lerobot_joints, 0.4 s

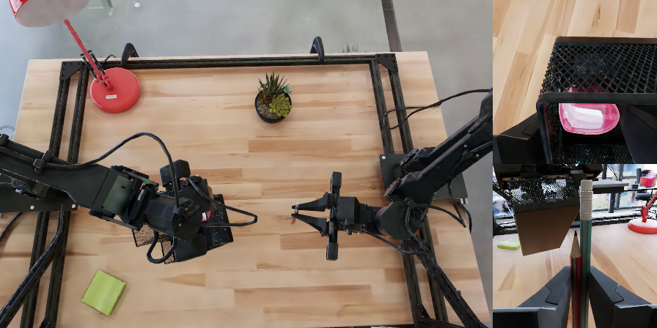R joints 43 76 19 46 52 11, -109 -139 179, 17 98 -13, 98 -17 -2, 11. L joints -20 98 82 -48 -16 -29, -100 56 175, 10 -49 -86, -98 -22 1, 42. Camera -223 -24 869, 31 -2 -95, -3 -100 1
{"right_j1.pos": 42.9, "right_j2.pos": 76.2, "right_j3.pos": 18.7, "right_j4.pos": 45.6, "right_j5.pos": 52.0, "right_j6.pos": 10.5, "right_grip.pos": 14, "left_j1.pos": -20.2, "left_j2.pos": 97.9, "left_j3.pos": 82.4, "left_j4.pos": -48.0, "left_j5.pos": -15.7, "left_j6.pos": -29.3, "left_grip.pos": 53}

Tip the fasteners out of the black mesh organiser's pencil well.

{"right_j1.pos": 42.9, "right_j2.pos": 76.2, "right_j3.pos": 18.7, "right_j4.pos": 45.6, "right_j5.pos": 52.0, "right_j6.pos": 10.5, "right_grip.pos": 0, "left_j1.pos": -37.0, "left_j2.pos": 82.9, "left_j3.pos": 58.2, "left_j4.pos": -19.8, "left_j5.pos": -25.1, "left_j6.pos": -23.6, "left_grip.pos": 0}
